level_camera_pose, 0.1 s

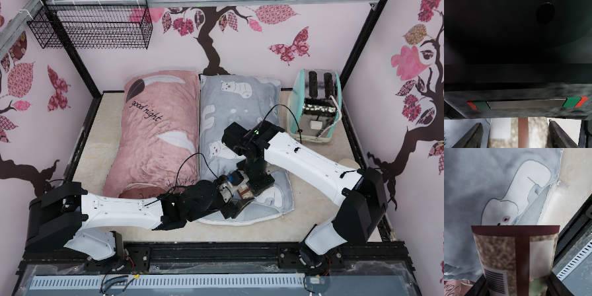R 82 710 345, 1 100 -1, 50 -2 -87, 49. L 54 713 332, 80 37 47, 50 1 -86, 66. Camera 869, -1 82 57, 100 2 0
R520678336501600499550498413049 L514678333580537547550501414066

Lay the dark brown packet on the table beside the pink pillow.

R520678336501600499550499413009 L513679333580537547550501413062
